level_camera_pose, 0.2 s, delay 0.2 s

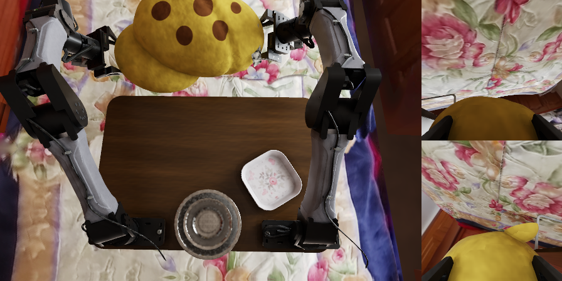R 142 666 506, -62 74 26, -1 32 -95, 92. L -298 689 467, 46 85 25, -10 -23 97, 92. Camera 1187, -1 96 27, 100 1 0
R536666376438574526499532405092 L425672367546585525490477597092

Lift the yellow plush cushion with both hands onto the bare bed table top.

R524656364431570517507530405092 L430661353556579523489480597092
